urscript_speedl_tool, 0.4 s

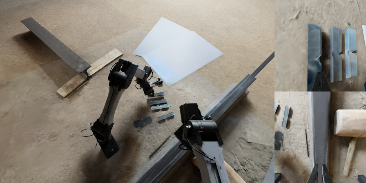R 221 623 171, 23 96 16, 63 -2 -78, 10. L 113 868 565, 49 86 -15, 18 -27 -95, 3. Camera 902, 0 82 57, 100 0 0

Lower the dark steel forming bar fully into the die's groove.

speedl(in_tool([0.000, 0.000, 0.000, 0.00, 0.00, 0.00]), a=5) # right
rq_move(227) # right
speedl(in_tool([-0.014, -0.007, 0.022, 0.00, 0.00, 0.00]), a=5) # left
rq_move(255) # left
